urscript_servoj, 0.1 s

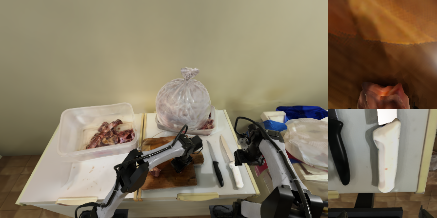R joints -16 76 64 -78 0 -14, 200 -366 152, 1 -1 -100, -2 -100 1, 64. L joints -58 133 114 -73 1 -99, 233 -68 55, -2 3 -100, 66 -75 -4, 52. Camera -89 6 886, 68 0 -74, -3 -100 -3
servoj([-0.2749, 1.3275, 1.1153, -1.3599, 0.0068, -0.2499]) # right
rq_move(78) # right
servoj([-1.0152, 2.3293, 1.9965, -1.2783, 0.0195, -1.7242]) # left
rq_move(111) # left

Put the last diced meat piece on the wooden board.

servoj([-1.0067, 2.2938, 2.1158, -1.4140, 0.0172, -1.7326]) # left
rq_move(109) # left
